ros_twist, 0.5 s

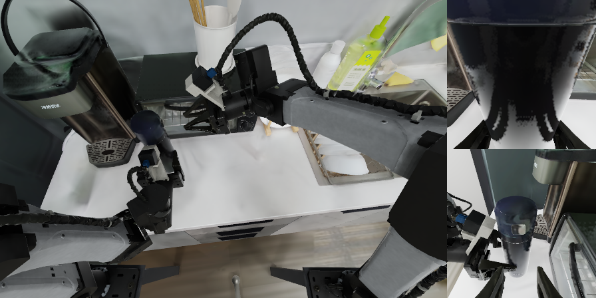R 338 83 228, -15 95 -28, 99 16 2, 36. L 303 171 114, 98 15 -12, 15 -99 1, 64. Camera 54 -5 563, 52 1 -85, 1 -100 -1

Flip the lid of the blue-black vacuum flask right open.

right_twist: {linear: {x: -0.002, y: 0.003, z: -0.002}, angular: {x: 0.00, y: 0.00, z: 0.00}}
right_gripper: {position: 0.036}
left_twist: {linear: {x: 0.000, y: 0.000, z: 0.000}, angular: {x: 0.00, y: 0.00, z: 0.00}}
left_gripper: {position: 0.049}
